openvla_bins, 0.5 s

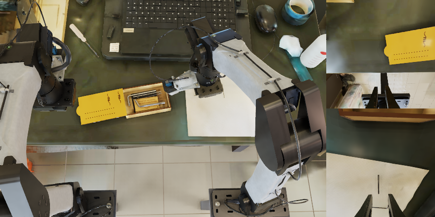R 110 -57 864, -2 30 95, -23 -93 29, 25. L -251 -8 752, -2 32 95, 100 -1 3, 12. Camera 823, 3 -31 -95

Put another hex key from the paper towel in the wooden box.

129 135 143 125 128 128 69 128 128 128 128 128 128 31
